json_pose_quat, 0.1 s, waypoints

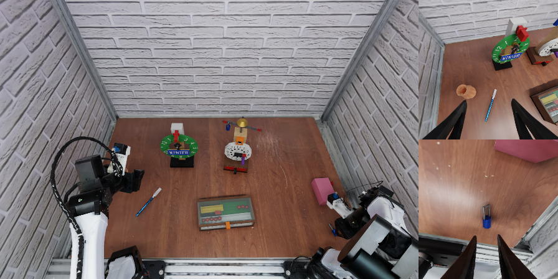R 129 -436 53, -1 0 -100, 32 -95 -1, 34. L 272 319 239, 76 -17 -63, -21 -98 2, 72. Camera -108 50 896, 62 0 -79, 0 -100 0
{"right": {"position": [0.129, -0.436, 0.053], "rotation": [0.003, -0.987, -0.163, 0.005], "gripper": 0.034}, "left": {"position": [0.272, 0.319, 0.239], "rotation": [0.051, 0.898, -0.090, 0.428], "gripper": 0.072}}

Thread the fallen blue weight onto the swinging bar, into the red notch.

{"right": {"position": [0.135, -0.434, 0.035], "rotation": [0.003, -0.987, -0.163, -0.001]}, "left": {"rotation": [0.047, 0.899, -0.089, 0.427]}}
